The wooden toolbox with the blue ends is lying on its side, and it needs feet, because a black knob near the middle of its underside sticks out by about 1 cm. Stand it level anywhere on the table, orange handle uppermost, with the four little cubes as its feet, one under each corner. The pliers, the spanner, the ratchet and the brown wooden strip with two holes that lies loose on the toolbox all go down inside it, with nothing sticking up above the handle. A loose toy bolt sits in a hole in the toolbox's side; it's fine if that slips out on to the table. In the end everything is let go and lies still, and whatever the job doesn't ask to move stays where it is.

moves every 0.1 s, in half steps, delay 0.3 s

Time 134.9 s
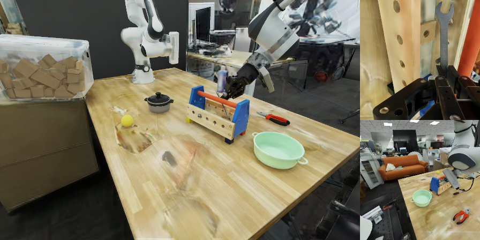C529 R542572422432570479445432452012e634450358

R492524499
R494518501
R494516503
R494514503502504498514
R496514504502504498507
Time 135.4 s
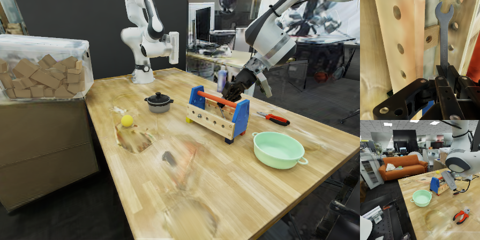C529 R541576420432570479445432452012e633452359

R496514504502504498507
R494514503
R496514502
R496510500
R500506500
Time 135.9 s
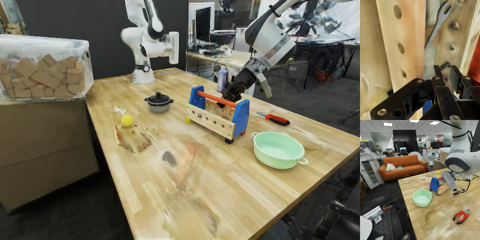C529 R540576421432570480444432452019e633453359

hold
hold
R502496500
R502496500
hold
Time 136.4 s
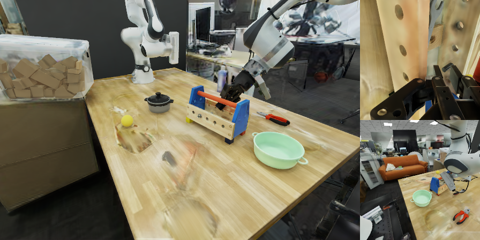C529 R540578421432571481443433452019e633454360

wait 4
R502496498
R504494500
R508488503
R512480505
R515472509
R519466510
R521464510
